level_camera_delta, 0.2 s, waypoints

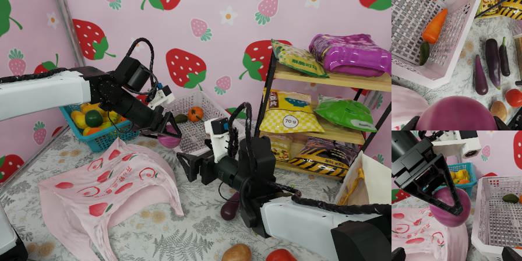R -3 410 430, -68 10 72, 73 16 67, 90. L -72 424 498, 67 74 9, 67 -54 -51, 64. Camera 615, 0 63 78, 100 0 0

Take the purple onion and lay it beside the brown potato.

R500502500500500500501 L509488501505503495489
